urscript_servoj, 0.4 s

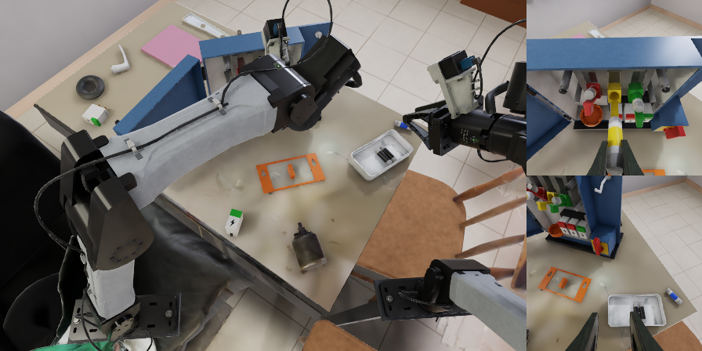R joints -3 54 54 -41 -25 -20, 285 -256 242, 71 39 -58, 48 -88 -1, 30. L joints -55 112 108 -54 -49 -50, 375 4 240, 81 16 -56, 18 -98 -1, 13. Camera -60 53 693, 46 -5 -88, -6 -100 2
servoj([-0.0580, 0.9418, 0.9459, -0.7112, -0.4449, -0.3477]) # right
rq_move(171) # right
servoj([-0.9555, 1.9629, 1.8847, -0.9367, -0.8562, -0.8710]) # left
rq_move(218) # left

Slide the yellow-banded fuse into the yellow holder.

servoj([-0.0713, 0.9211, 0.9617, -0.7233, -0.4160, -0.3164]) # right
servoj([-0.9555, 1.9629, 1.8860, -0.9376, -0.8562, -0.8710]) # left
rq_move(255) # left
